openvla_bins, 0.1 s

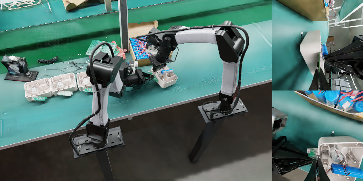R 95 -104 1202, -26 56 79, 83 -29 47, 3. L 77 -69 1205, 89 -18 42, 27 -53 -80, 2. Camera 1004, 0 -57 -82

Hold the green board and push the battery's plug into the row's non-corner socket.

128 128 128 128 128 128 0 128 128 128 128 128 128 0
